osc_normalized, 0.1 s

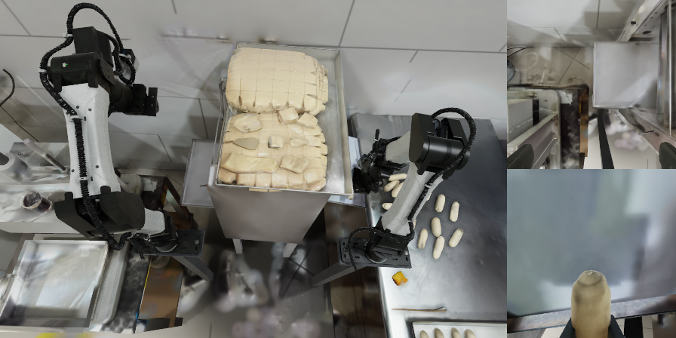R 254 -308 80, 0 27 -96, -24 -94 -26, 20. L 273 363 487, 45 2 -89, 1 -100 -2, 94. Camera -183 43 1047, 46 2 -89, 5 -100 0

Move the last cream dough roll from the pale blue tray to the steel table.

[-0.037, -0.061, 0.002, -0.004, 0.002, -0.004, 0.58, 0.000, 0.000, 0.000, 0.000, 0.000, 0.000, -1.00]
